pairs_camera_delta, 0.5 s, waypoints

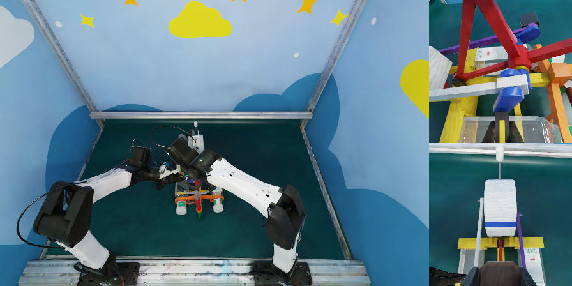R -72 54 791, -5 -13 99, 100 -4 5, 37. L -143 146 861, 86 20 47, 8 85 -52, 11. Camera 871, 0 -63 -78

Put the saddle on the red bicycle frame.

R: position x=+2 y=+7 z=-4 rotation rx=-0.9 ry=+0.6 rz=-0.7 grip=-11 | L: position x=+0 y=+0 z=+0 grip=-11
